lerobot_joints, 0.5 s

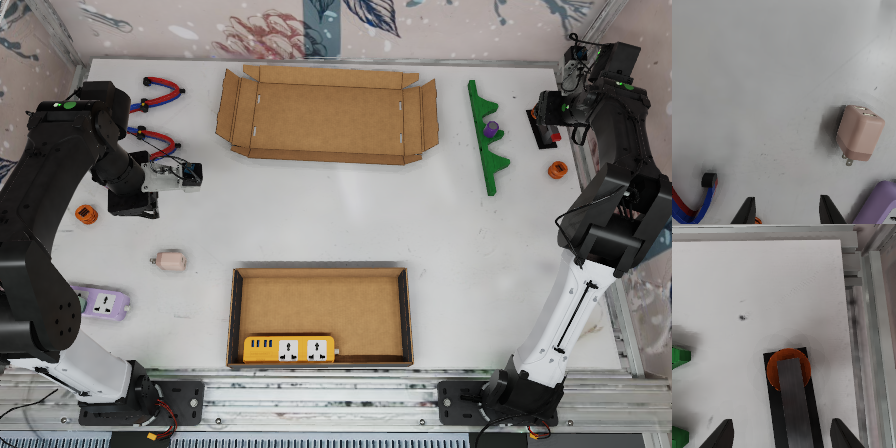R joints -18 139 122 -38 -9 -15, 572 -474 71, 56 -2 -83, -2 -100 1, 57. L joints 3 101 84 -71 5 82, 325 300 118, 1 -8 -100, -99 -17 0, 37. Camera -12 -4 847, 38 -2 -92, 0 -100 2
{"right_j1.pos": -18.4, "right_j2.pos": 139.3, "right_j3.pos": 122.0, "right_j4.pos": -38.1, "right_j5.pos": -9.4, "right_j6.pos": -15.5, "right_grip.pos": 62, "left_j1.pos": 2.6, "left_j2.pos": 101.2, "left_j3.pos": 83.5, "left_j4.pos": -70.9, "left_j5.pos": 4.7, "left_j6.pos": 82.5, "left_grip.pos": 40}

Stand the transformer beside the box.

{"right_j1.pos": -18.7, "right_j2.pos": 138.8, "right_j3.pos": 121.1, "right_j4.pos": -36.0, "right_j5.pos": -10.2, "right_j6.pos": -14.6, "right_grip.pos": 61, "left_j1.pos": 2.6, "left_j2.pos": 101.2, "left_j3.pos": 83.5, "left_j4.pos": -70.9, "left_j5.pos": 4.7, "left_j6.pos": 82.4, "left_grip.pos": 39}
